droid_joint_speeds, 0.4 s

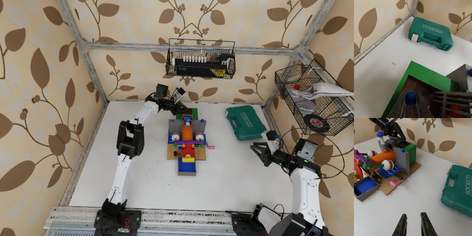R joints -30 58 46 -41 -59 -50, 271 -297 216, 70 59 -41, 64 -76 0, 20. L joints -17 141 128 -31 48 22, 552 12 152, 24 -85 -47, -90 -38 22, 16. Camera -128 51 879, 64 1 -77, 3 -100 1

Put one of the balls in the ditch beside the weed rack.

[0.00, 0.00, 0.00, 0.00, 0.00, 0.00, 0.79, 0.00, 0.00, 0.00, 0.00, 0.00, 0.00, 1.00]
